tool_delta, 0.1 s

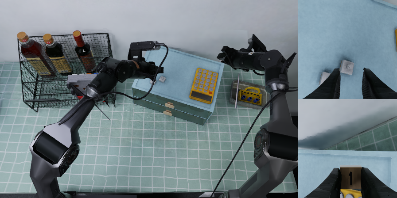R 293 701 509, -40 71 58, 78 60 -19, 19. L 23 684 439, 49 74 45, 87 -42 -27, 19. Camera 937, 1 90 43, 100 -1 0

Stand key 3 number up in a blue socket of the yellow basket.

R499532502490496495489 L497499505506503510501
